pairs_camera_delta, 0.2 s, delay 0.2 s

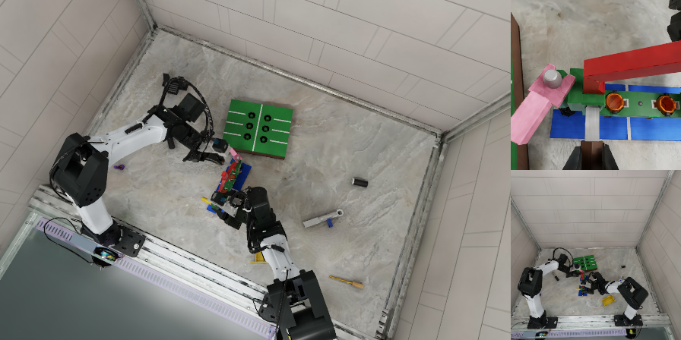R -112 100 937, -79 -23 57, -42 87 -23, 46. L -112 -30 961, 65 51 57, -40 86 -31, 15. Camera 1012, 0 -26 -97

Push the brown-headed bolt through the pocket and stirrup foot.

R: position x=+0 y=+0 z=+0 rotation rx=+0.0 ry=-0.1 rz=-0.2 grip=-46 | L: position x=+5 y=+0 z=-3 rotation rx=+0.5 ry=+1.2 rz=-0.2 grip=-15
